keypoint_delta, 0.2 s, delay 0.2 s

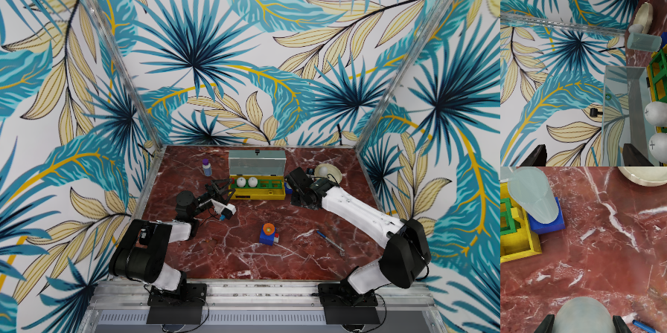R 225 743 421, 17 87 46, 96 -5 -26, 44. L -66 684 443, 82 -5 57, 13 99 -9, 58. Camera 889, 1 78 62, 100 -1 0

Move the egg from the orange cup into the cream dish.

R540499534467497495462504522 L506505499489507515472504535
